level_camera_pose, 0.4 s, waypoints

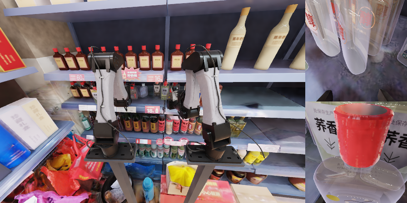R 120 398 639, -23 28 93, 97 -1 24, 61. L -289 398 686, -63 31 71, 75 3 66, 56. Camera 420, -2 53 85, 100 3 0
R530599410477528593597499524061 L428599422437531571575503566056

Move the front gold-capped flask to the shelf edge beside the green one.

R529599407472528592596500529051 L420599430434527570573503568056
